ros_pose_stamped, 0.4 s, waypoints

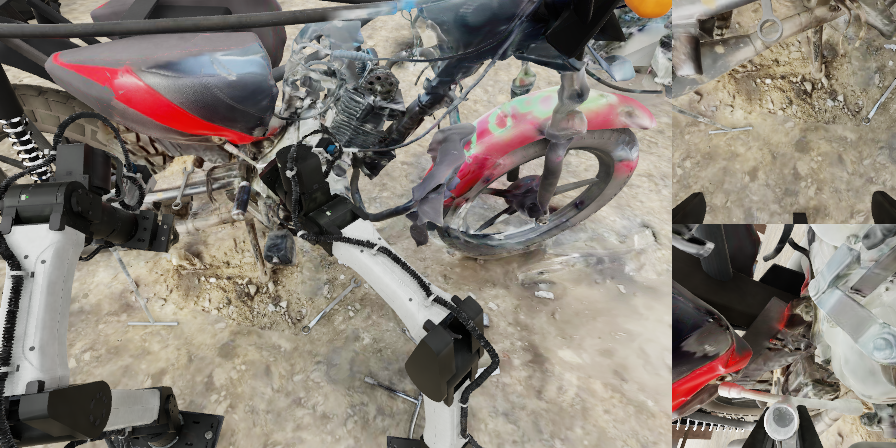R 431 109 562, 82 52 -26, 6 -52 -85, 12. L 273 325 499, 50 0 -87, 1 -100 0, 94. Camera -111 -57 1040, 64 4 -76, 10 -99 3
right_pose: {position: {x: 0.4308, y: 0.1092, z: 0.5617}, orientation: {x: -0.767, y: 0.203, z: -0.413, w: 0.448}}
right_gripper: {position: 0.0118}
left_pose: {position: {x: 0.2730, y: 0.3254, z: 0.4993}, orientation: {x: -0.966, y: -0.004, z: -0.258, w: 0.000}}
left_gripper: {position: 0.0940}

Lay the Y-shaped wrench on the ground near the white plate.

right_pose: {position: {x: 0.3935, y: 0.0483, z: 0.6085}, orientation: {x: -0.737, y: 0.211, z: -0.438, w: 0.470}}
right_gripper: {position: 0.0000}
left_pose: {position: {x: 0.2729, y: 0.3253, z: 0.4995}, orientation: {x: -0.966, y: -0.004, z: -0.258, w: 0.000}}
